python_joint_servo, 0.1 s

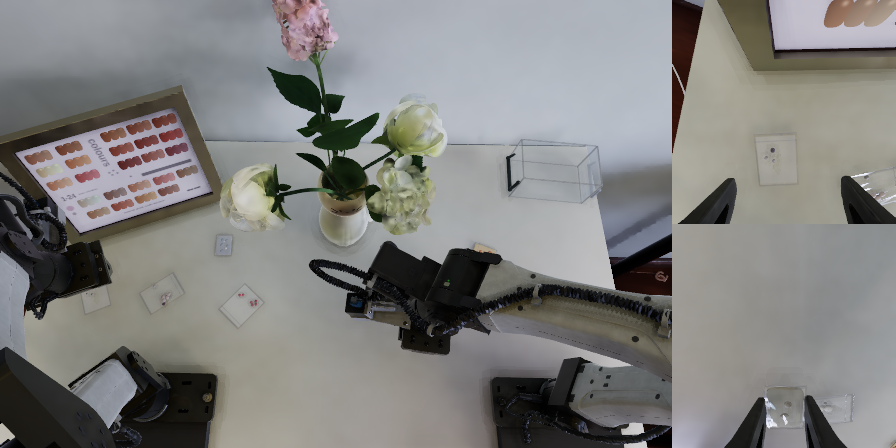R joints 62 86 48 -50 -1 -21, 109 -94 52, 0 5 -100, 99 -13 -1, 27. L joints 39 67 36 -46 5 17, 175 432 63, 22 8 -97, 36 -93 1, 75. Camera -19 27 791, 37 1 -93, 1 -100 0
right.servo_j([1.090, 1.501, 0.840, -0.866, -0.024, -0.358])
right.gripper.move(0.027)
left.servo_j([0.676, 1.175, 0.626, -0.794, 0.082, 0.298])
left.gripper.move(0.075)

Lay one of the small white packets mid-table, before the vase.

right.servo_j([1.157, 1.775, 1.113, -0.883, -0.001, -0.381])
right.gripper.move(0.016)
left.servo_j([0.726, 1.245, 0.538, -0.665, 0.065, 0.327])
